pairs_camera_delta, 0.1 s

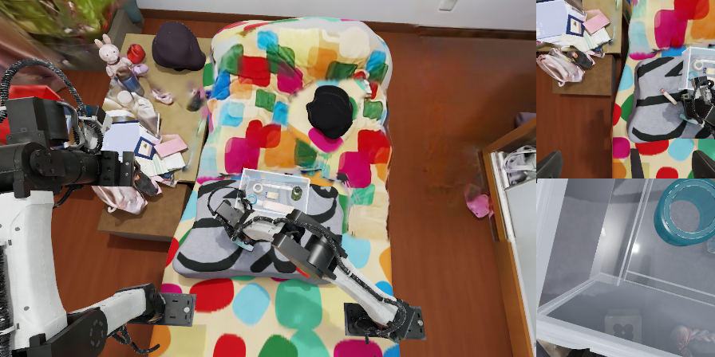R -90 157 1015, -9 5 99, 99 -8 10, 43. L -330 -25 596, 2 -5 100, 100 6 -1, 94. Camera 1016, 1 -41 -91

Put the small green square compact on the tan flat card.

R: position x=-3 y=+1 z=+2 rotation rx=+0.0 ry=-0.6 rz=-0.2 grip=+1 | L: position x=+0 y=+0 z=+0
